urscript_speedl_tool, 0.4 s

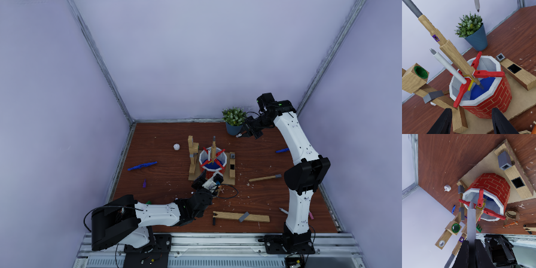R 172 637 516, -59 80 13, 49 48 -73, 10. L 19 734 356, 29 23 93, 77 52 -37, 50. Camera 895, -2 77 64, 100 3 0

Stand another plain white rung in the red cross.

speedl(in_tool([-0.064, -0.026, 0.095, -0.10, -0.22, 0.56]), a=5) # right
rq_move(255) # right
speedl(in_tool([0.001, 0.000, 0.000, 0.00, 0.00, 0.00]), a=5) # left
rq_move(118) # left
